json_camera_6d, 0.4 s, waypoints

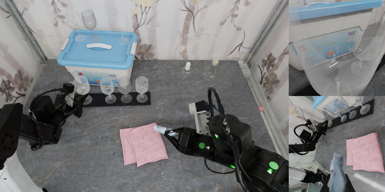R 78 115 524, -70 -11 71, 65 31 69, 21. L -260 -3 772, 49 -56 67, 86 46 -24, 7. Camera 712, -1 -58 -81
{"right": {"position": [0.078, 0.115, 0.524], "rotation": [0.298, -0.944, 0.142, 0.654, 0.310, 0.689], "gripper": 0.021}, "left": {"position": [-0.260, -0.003, 0.772], "rotation": [0.169, -0.688, -0.706, 0.856, 0.458, -0.241], "gripper": 0.007}}

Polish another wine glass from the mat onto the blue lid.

{"right": {"position": [0.061, 0.116, 0.534], "rotation": [0.299, -0.944, 0.144, 0.654, 0.312, 0.689], "gripper": 0.000}, "left": {"position": [-0.249, 0.039, 0.736], "rotation": [0.451, -0.609, -0.652, 0.681, 0.708, -0.190], "gripper": 0.000}}
